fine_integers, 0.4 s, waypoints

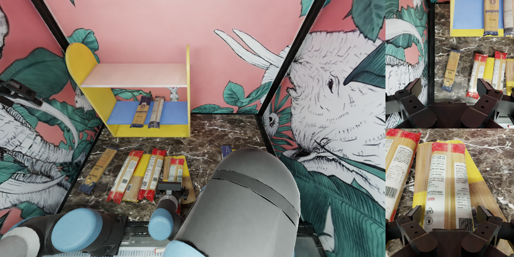R 202 39 42, 64 1 -77, 2 -100 1, 85. L 290 485 486, 26 1 -97, 6 -100 0, 85. Camera -27 -59 798, 63 3 -77, 6 -100 1
20197,3870,4249,-29567,-279,-10603,8482,28953,48528,48605,-31097,-905,-4085,8491

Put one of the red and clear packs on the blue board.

20773,3988,3684,-29563,-288,-10586,8100,28958,48537,48622,-31097,-892,-4083,8489
